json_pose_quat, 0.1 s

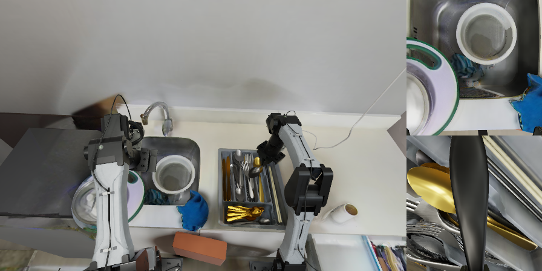R 394 -203 122, -9 8 -99, -75 -66 1, 10. L 274 277 293, 43 -1 -90, 0 -100 1, 92. Camera -69 72 877, 63 0 -78, 3 -100 3
{"right": {"position": [0.394, -0.203, 0.122], "rotation": [0.021, -0.910, 0.411, 0.056], "gripper": 0.010}, "left": {"position": [0.274, 0.277, 0.293], "rotation": [0.006, 0.975, 0.000, 0.220], "gripper": 0.092}}

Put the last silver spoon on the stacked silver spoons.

{"right": {"position": [0.382, -0.176, 0.135], "rotation": [0.018, -0.957, 0.288, 0.033], "gripper": 0.000}, "left": {"rotation": [0.005, 0.975, 0.000, 0.221]}}
